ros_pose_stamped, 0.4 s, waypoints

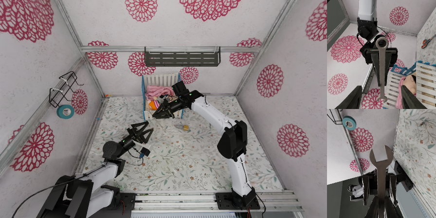R 346 100 262, -33 90 -29, -1 -31 -95, 11. L 279 130 257, 57 -79 21, -2 -27 -96, 61. Camera -57 52 804, 64 1 -77, 0 -100 -1
right_pose: {position: {x: 0.3458, y: 0.1004, z: 0.2618}, orientation: {x: -0.797, y: -0.093, z: 0.136, w: 0.581}}
right_gripper: {position: 0.0107}
left_pose: {position: {x: 0.2787, y: 0.1302, z: 0.2566}, orientation: {x: -0.244, y: 0.578, z: -0.760, w: 0.171}}
left_gripper: {position: 0.0605}

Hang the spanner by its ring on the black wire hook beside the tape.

right_pose: {position: {x: 0.3458, y: 0.1015, z: 0.2636}, orientation: {x: -0.796, y: -0.095, z: 0.136, w: 0.582}}
right_gripper: {position: 0.0000}
left_pose: {position: {x: 0.2789, y: 0.1305, z: 0.2581}, orientation: {x: -0.244, y: 0.576, z: -0.761, w: 0.171}}
left_gripper: {position: 0.0598}
